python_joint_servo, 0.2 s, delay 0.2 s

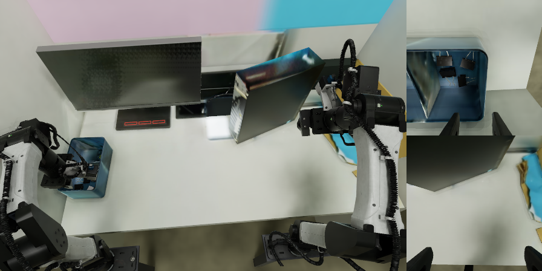R joints -13 76 97 -83 -7 -11, 278 -353 301, 48 1 -88, 1 -100 0, 94. L joints 21 85 73 -79 -1 113, 228 398 145, -3 0 -100, -100 5 3, 34. Camera -86 -10 889, 51 -3 -86, -8 -100 -1
right.servo_j([-0.221, 1.335, 1.695, -1.443, -0.116, -0.198])
right.gripper.move(0.094)
left.servo_j([0.358, 1.482, 1.272, -1.383, -0.015, 1.978])
left.gripper.move(0.034)

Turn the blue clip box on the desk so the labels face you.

left.servo_j([0.362, 1.478, 1.280, -1.403, -0.010, 1.982])
